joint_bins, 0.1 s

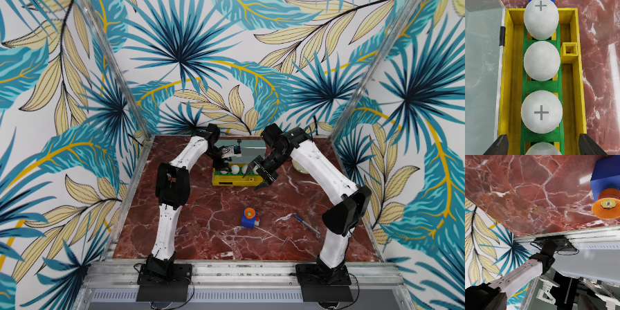R joints 32 108 114 -87 -39 71, 267 -21 258, -23 61 -76, -64 -68 -35, 58. L joints -18 132 120 -64 34 68, 448 60 111, 0 -59 -80, -100 0 0, 58. Camera -106 55 889, 62 -1 -78, 0 -100 1

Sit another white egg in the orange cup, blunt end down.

128 128 128 128 128 128 161 128 128 128 128 128 128 161
